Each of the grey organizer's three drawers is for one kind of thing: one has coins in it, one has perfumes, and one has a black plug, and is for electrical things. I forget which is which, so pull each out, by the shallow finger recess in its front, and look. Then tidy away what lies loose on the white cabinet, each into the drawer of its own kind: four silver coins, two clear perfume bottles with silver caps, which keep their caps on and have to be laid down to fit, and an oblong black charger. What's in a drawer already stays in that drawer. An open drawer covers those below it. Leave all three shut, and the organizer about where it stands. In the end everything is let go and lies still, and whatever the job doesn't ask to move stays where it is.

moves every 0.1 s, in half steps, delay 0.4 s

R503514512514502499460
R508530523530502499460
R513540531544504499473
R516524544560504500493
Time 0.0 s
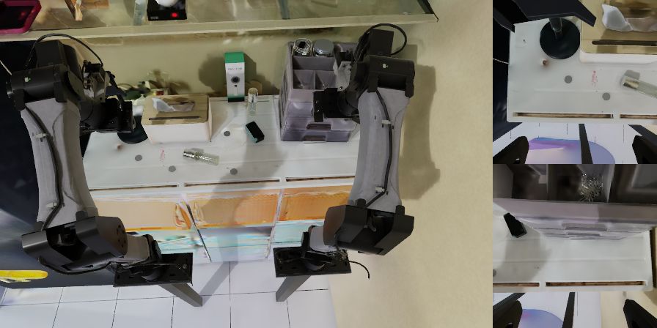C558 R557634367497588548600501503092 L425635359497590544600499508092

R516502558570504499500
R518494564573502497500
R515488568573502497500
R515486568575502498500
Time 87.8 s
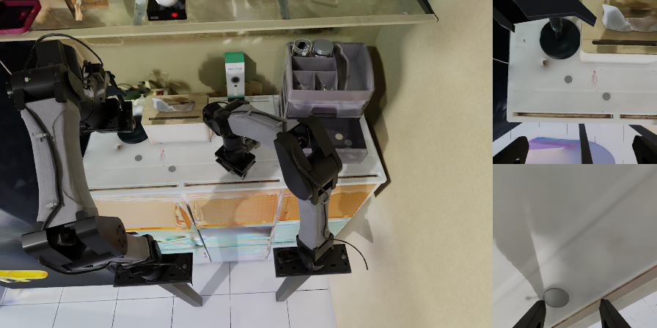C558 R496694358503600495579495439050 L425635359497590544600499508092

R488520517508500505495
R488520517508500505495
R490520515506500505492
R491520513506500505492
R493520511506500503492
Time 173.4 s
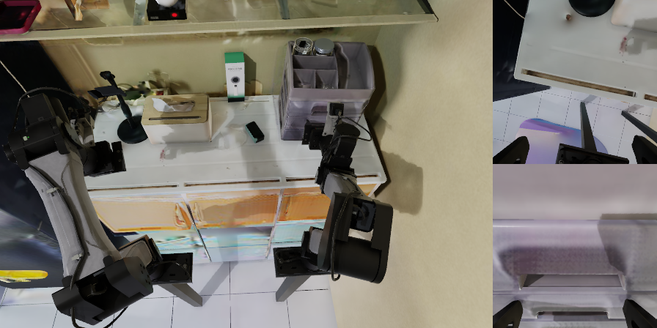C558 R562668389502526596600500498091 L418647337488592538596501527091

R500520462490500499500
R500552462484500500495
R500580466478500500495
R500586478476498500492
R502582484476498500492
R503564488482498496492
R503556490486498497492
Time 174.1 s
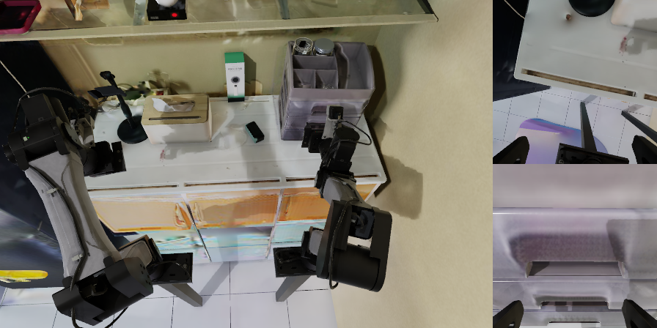C558 R561671386502529596600501498087 L418647337488592538596501527091

R503552488488498495492
R505538490490498495492
R504528496494498495492
R504522500498498496492
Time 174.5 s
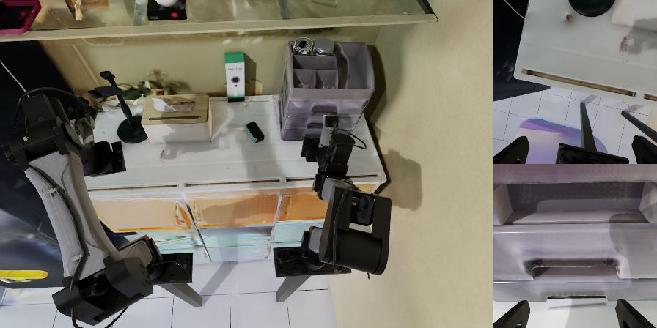C558 R561683385501539592600502498075 L418647337488592538596501527091

R504526500498498496492
R504526498500498496492
R504522500501498494492
R502520500501498494492
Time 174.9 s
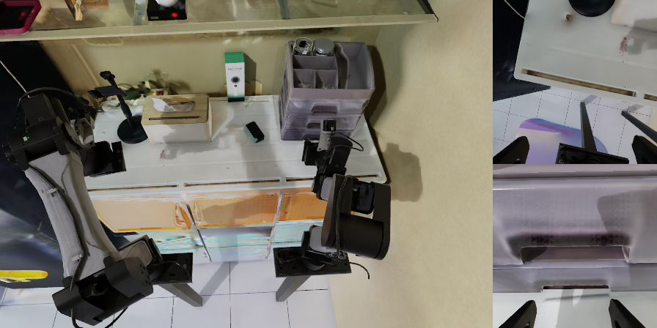C558 R561687385501541591600502498063 L418647337488592538596501527091

R502514500500498496492
R502510496500498496494
R501508494
R499510492
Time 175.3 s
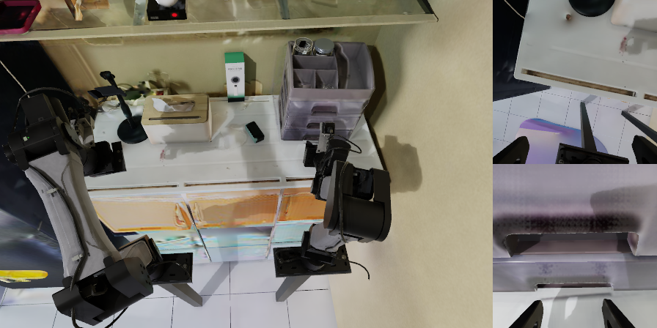C558 R561691386502541591600502497051 L418647337488592538596501527091

R499512492494498497500
R499516490494498497500
R499516490492498497500
R499516490492498497500
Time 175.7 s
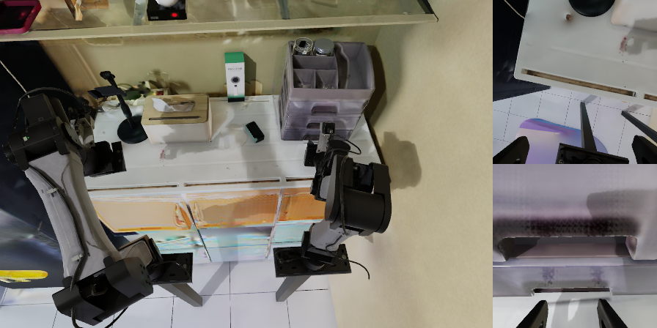C558 R562690387502538593600501497046 L418647337488592538596501527091

R497516490492498497500
R497516490492498497500
R497516490492496497500
R497516490492496499500
R497516490492496499500
R497516490492496499500
